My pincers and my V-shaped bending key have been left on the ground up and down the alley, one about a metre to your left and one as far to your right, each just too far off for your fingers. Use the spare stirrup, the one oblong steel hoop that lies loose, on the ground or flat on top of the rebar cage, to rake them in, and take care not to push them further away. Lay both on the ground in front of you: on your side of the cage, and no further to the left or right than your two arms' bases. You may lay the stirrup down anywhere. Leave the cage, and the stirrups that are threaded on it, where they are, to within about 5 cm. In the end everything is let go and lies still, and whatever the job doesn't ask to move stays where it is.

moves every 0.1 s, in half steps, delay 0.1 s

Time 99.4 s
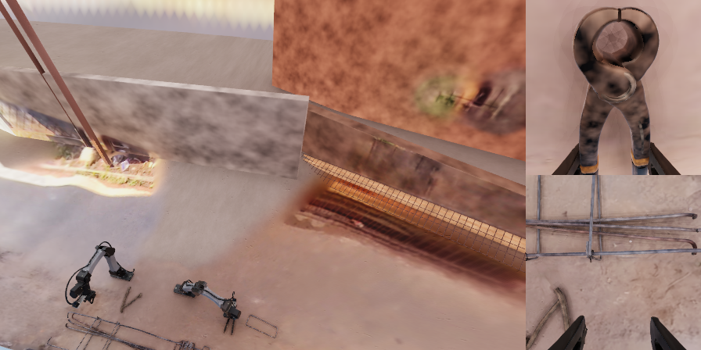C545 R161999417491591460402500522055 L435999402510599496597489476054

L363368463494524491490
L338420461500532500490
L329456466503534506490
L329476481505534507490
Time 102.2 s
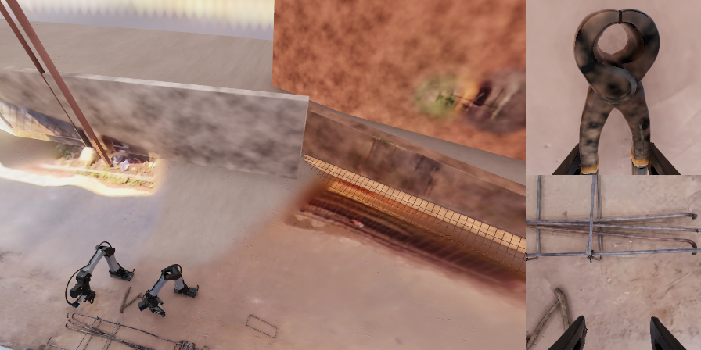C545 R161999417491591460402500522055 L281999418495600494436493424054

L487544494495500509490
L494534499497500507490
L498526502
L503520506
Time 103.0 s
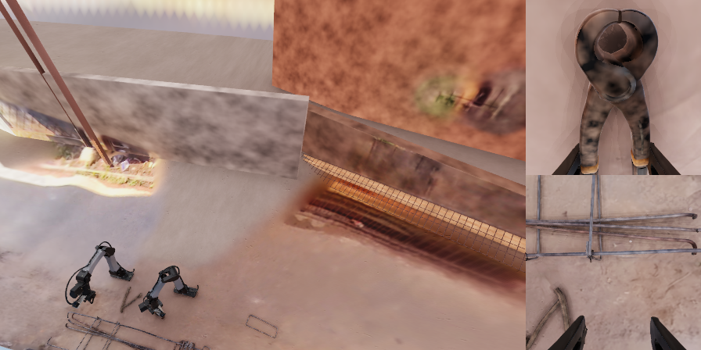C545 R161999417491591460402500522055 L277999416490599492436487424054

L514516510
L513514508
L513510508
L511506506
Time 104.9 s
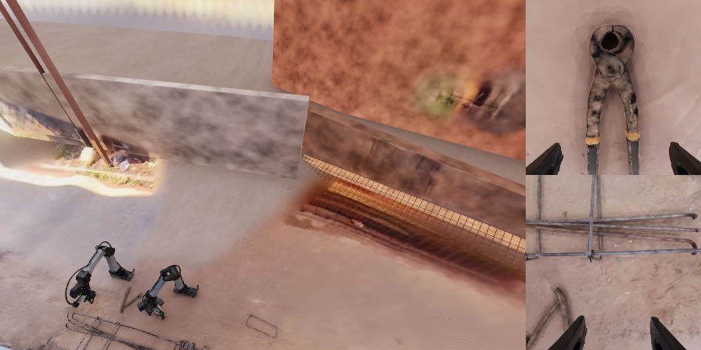C545 R161999417491591460402500522055 L277999415491599491436488424092

L512410512
L517436516
L514452514
L507464509
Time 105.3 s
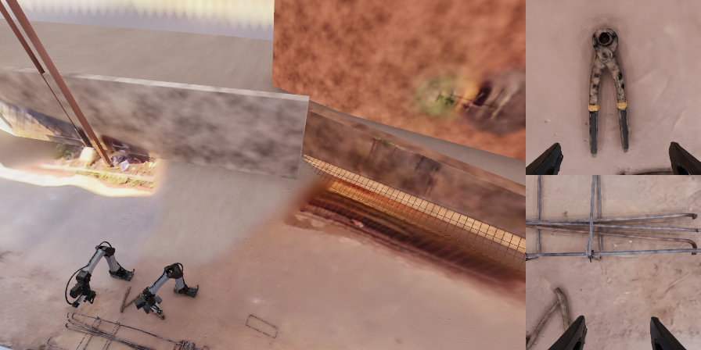C545 R161999417491591460402500522055 L278999416492599492436488424092

L501472504
L494474499
L491474497497500507500
L489474496495500507500
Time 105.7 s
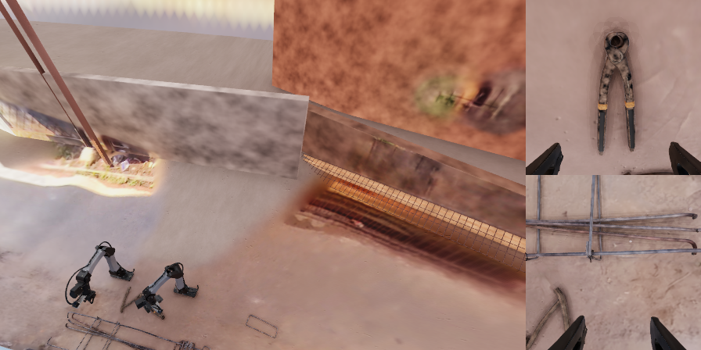C545 R161999417491591460402500522055 L280999417494600494436491424092

L489474496495500507500
L491478495495500507500
L495488497
hold
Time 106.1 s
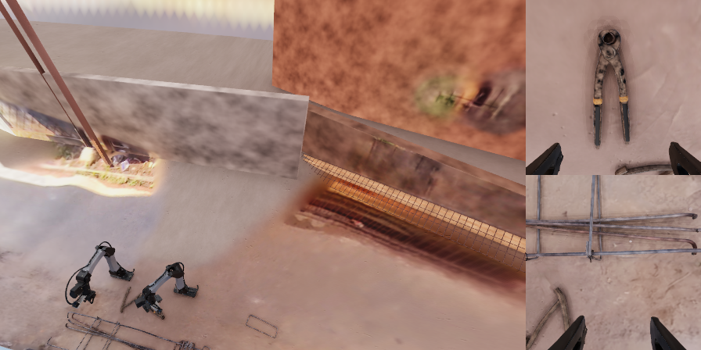C545 R161999417491591460402500522055 L278999417491599491436488425092

hold
hold
hold
hold
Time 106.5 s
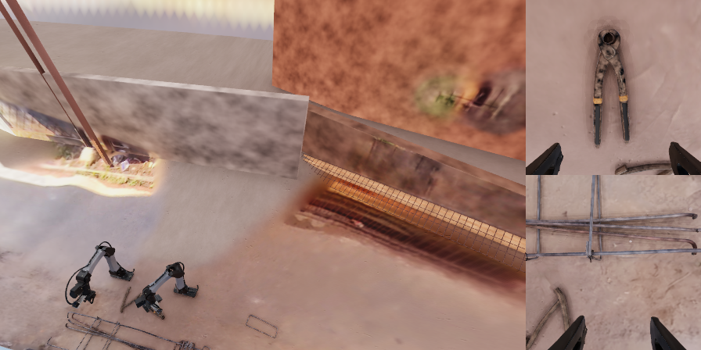C545 R161999417491591460402500522055 L279999417491599491436488425092

hold
hold
hold
hold
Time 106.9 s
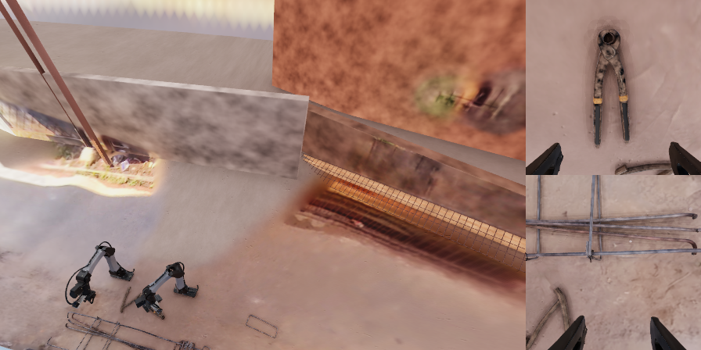C545 R161999417491591460402500522055 L279999417491599491436488425092

hold
hold
hold
hold
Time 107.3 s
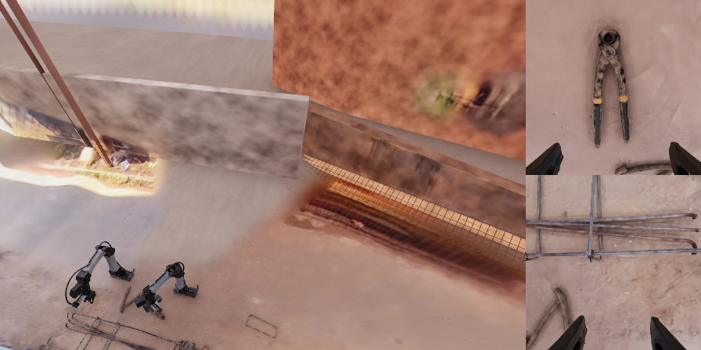C545 R161999417491591460402500522055 L279999417491599491436488425092

done
